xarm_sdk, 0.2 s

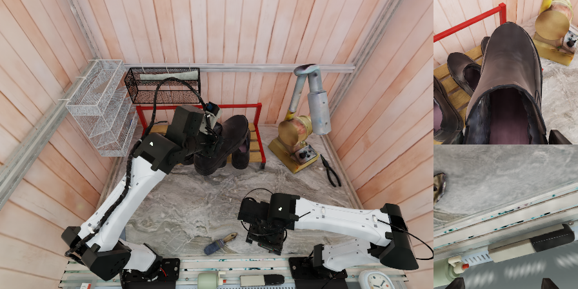R 48 -79 132, -16 7 -98, -37 -93 0, 61. L 317 78 380, 68 -46 -57, -57 -83 0, 68. Camera -120 78 871, 64 -2 -77, -1 -100 1
right.set_servo_cartesian([47.7, -79.4, 131.9, -179.8, 10.1, -22.0])
right.set_gripper_position(562)
left.set_servo_cartesian([316.6, 78.4, 380.3, -179.6, -55.1, -34.7])
left.set_gripper_position(625)

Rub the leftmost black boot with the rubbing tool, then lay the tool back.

right.set_servo_cartesian([47.6, -79.6, 131.9, -179.9, 10.1, -22.0])
right.set_gripper_position(555)
left.set_servo_cartesian([318.2, 34.5, 370.0, -180.1, -54.6, -37.4])
left.set_gripper_position(250)
